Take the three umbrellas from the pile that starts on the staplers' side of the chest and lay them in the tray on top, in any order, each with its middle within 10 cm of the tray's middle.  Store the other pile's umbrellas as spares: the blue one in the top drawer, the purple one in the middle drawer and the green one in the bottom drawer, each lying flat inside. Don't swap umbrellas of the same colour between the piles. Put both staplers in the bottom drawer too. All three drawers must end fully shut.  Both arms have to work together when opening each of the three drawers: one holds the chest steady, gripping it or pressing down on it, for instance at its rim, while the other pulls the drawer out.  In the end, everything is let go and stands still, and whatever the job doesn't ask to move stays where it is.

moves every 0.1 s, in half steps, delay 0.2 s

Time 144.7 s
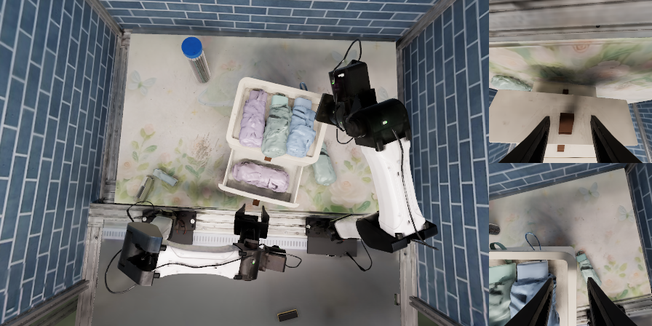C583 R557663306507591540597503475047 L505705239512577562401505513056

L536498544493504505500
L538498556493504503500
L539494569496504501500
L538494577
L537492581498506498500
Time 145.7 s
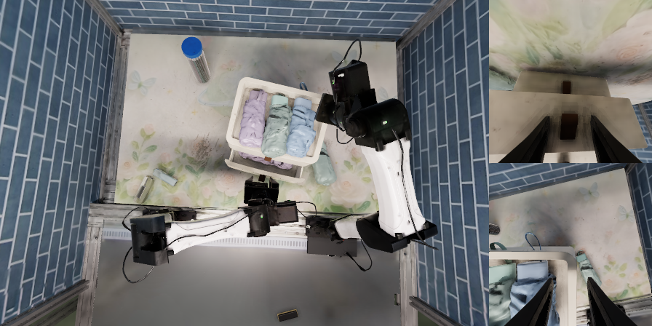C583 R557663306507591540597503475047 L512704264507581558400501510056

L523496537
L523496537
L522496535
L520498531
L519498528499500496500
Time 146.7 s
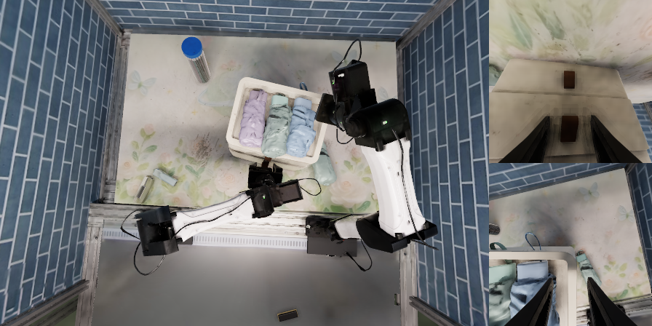C583 R557663306507591540597503475047 L514705274507581558400501510056

L513498519
L513496519
L511494518
L511494518503498495500
L511494518503498495500
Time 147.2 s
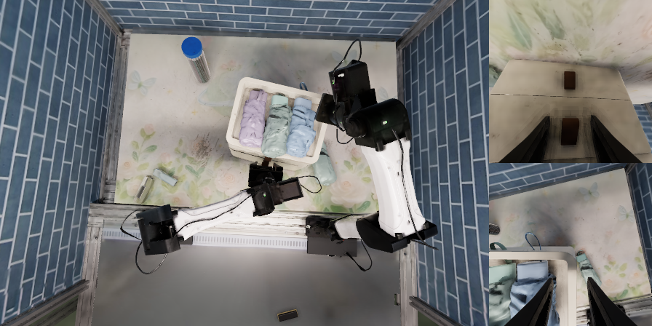C583 R557663306507591540597503475047 L515706274506582557401500510056

L511494518503498495500
L511494518503498495500
L511494518503498495500
L511494518503498495500
L511492518505496495500
L509492518505496495500
L509492516505496493500
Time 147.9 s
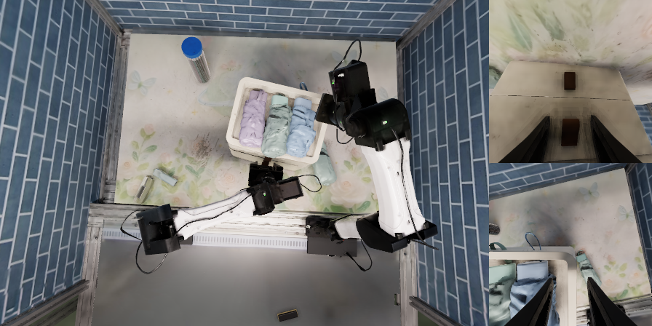C583 R557663306507591540597503475047 L515706274507583556401500512056

L509492518507496493500
L509492518507496493500
R497502505502500500500 L507492507510492490500
R496504511505500503500 L504492499515490489500
R495520513505500503500 L507510477516494489500
R496536509 L507530455518500489500
R498530502 L504526458514500493500
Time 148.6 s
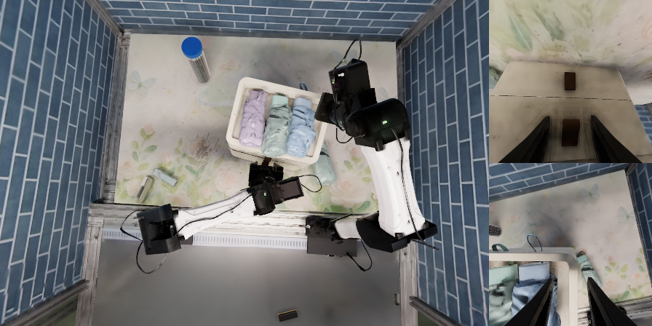C583 R557664308507591542597504475047 L515707274507581558401501510056

R499520494 L499544463508504502500
R502512490507500504500 L498550477505504505500
R503516484 L489564484502504511500
R503510486504500503500 L481566492499504516500
R502506488502500502500 L480552500499504514500
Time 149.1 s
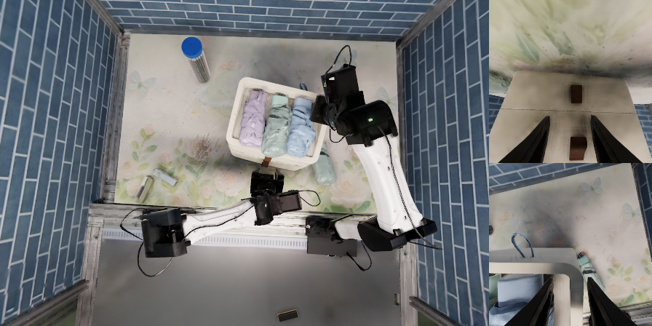C583 R557673308508591540597503475047 L516715270508577563401501512056

R502502488 L481540502500504512500
R503502486 L479532502500504512500
R503500484 L483524505500504512500
R503496486 L485518505500504510500
R503496486 L486516507500504510500
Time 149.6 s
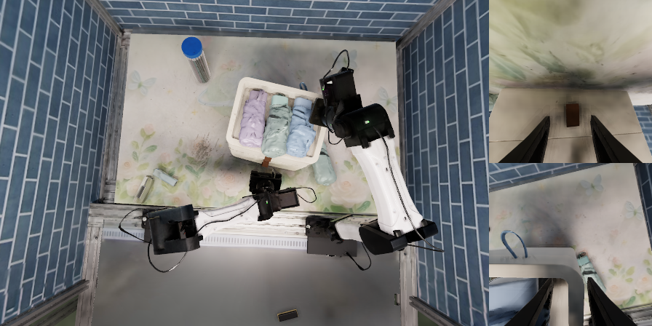C583 R557675308508591540597503475047 L516721272506578563401498512056

R503496486 L486514507498502510500
R501496486 L487514502498502510500
R503496486 L488512500498502510500
R503494486 L491508504498502508500
R503494486 L491506504499500506500
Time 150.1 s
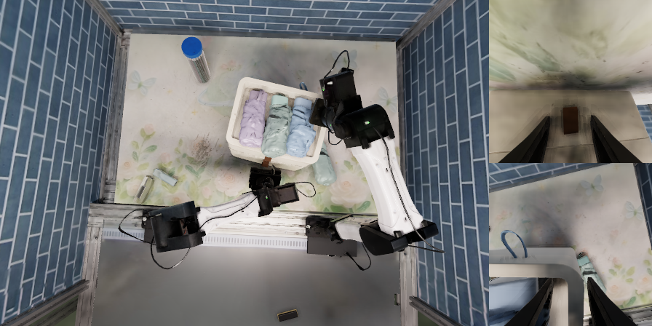C583 R557675308508591540597503475047 L515722275505578563401496512056

R501494486 L491504502
R501496486 L491504502
R501496486 L491502502
R503494486 L491502502
R503494486 L491502502
R503494486 L491502502
R501496486 L491502502
R501496486 L491502502
R500496488 L491502502
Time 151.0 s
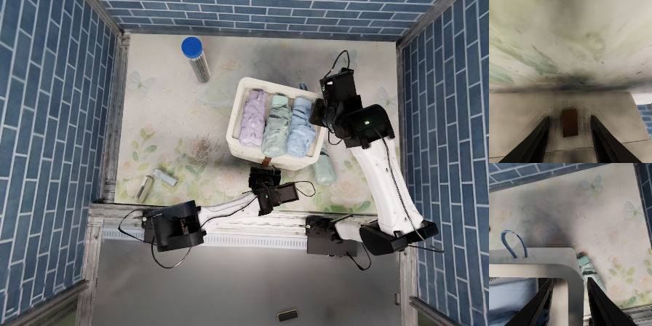C583 R557675308508591540597503475047 L515722275504578562401495513056

R502496490 L494502501
R502498490 L496500501
R500496492
R499498494
R499498494
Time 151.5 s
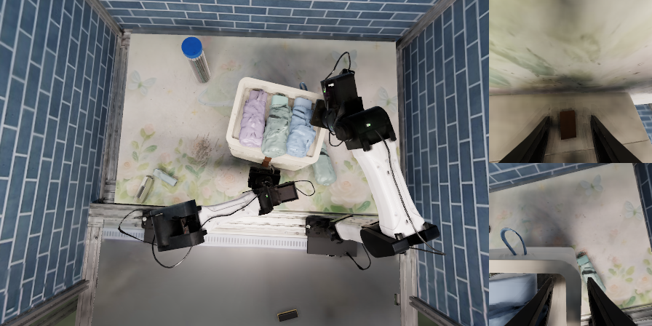C583 R557674307508591540597503475047 L514723275503579562401494513056

R499498494
R499498494
R499498494
R499498494
R499498494
R499500496
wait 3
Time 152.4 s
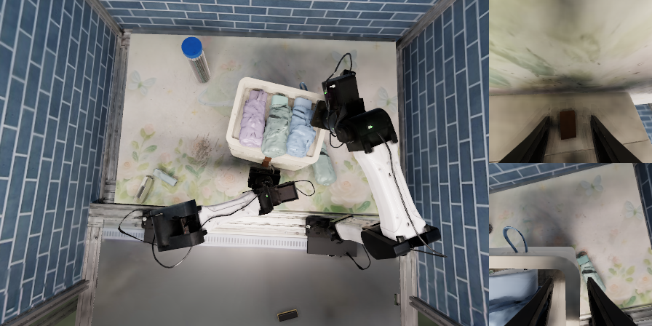C583 R557674306507591541597504475047 L514723275503579562401494513056

R500502500498500500495 L500498502502500500495
R500502500498500498495 L500498502502500500495
R500502500498500498493 L500498502502500500493
R500502500498500498493 L500500500500500500493
R502502500498502498493 L500500500500500500493
R502502500498502498493 L500500500500500500493
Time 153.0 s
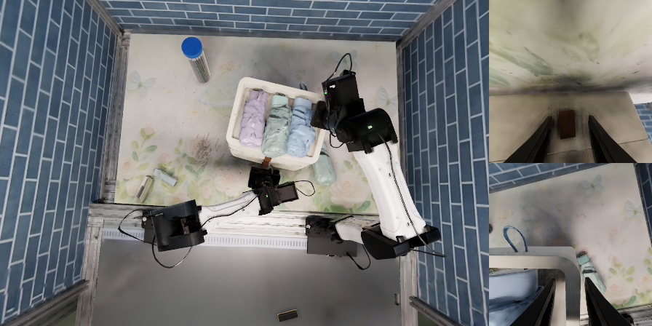C583 R557674306507591541597504475037 L514723275503578562401493513047

R502502500498502498493 L500500498498500500493
R502502500498500498493 L500500498498500500493
R502502500498500498493 L500502498498502500493
R502502500498500498493 L500502498498502500493
R502500502498500498493 L500502498498502500493
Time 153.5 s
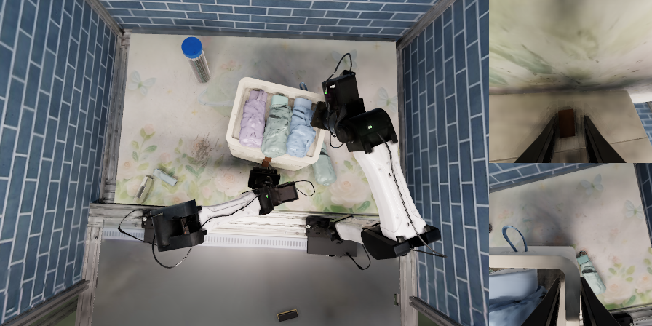C583 R557674306507591540597504475024 L514722275502578563401493512034

R502500502500500500493 L500502498498502500493
R499500504500500500493 L501504496498502500493
R495500503500500502493 L501504496496502499493
R495500503500500502495 L498504498498502500493
R495500503500500502495 L498502498498502500493
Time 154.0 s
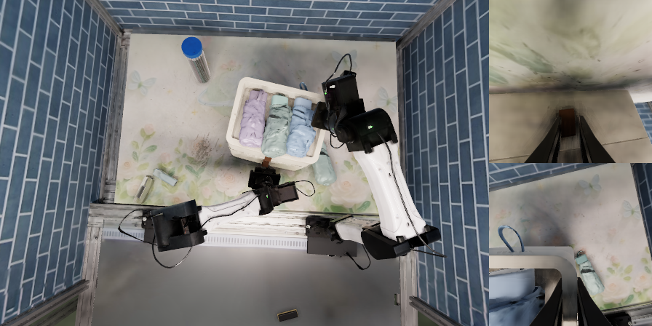C583 R558674306508591540597502475016 L514722275503577563401494513021

R495500503500500502506 L496502497498502502493
R495500503 L494502499498500502493
R497500504 L494502499498500502495
R495500503 L496502497498502502495
R495500503 L490502490498498502506
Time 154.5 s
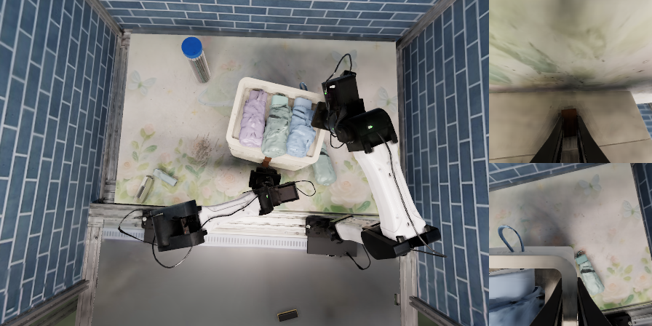C583 R558674306508591540597502475016 L515722275504578563401495513018

R495500503 L485502481498496502500
R495500503 L478504459
R495500503 L470504435498494502500
R497500504 L460504416498492502500
R497500504 L457504402496492499500
R497500504 L455504397492492498500
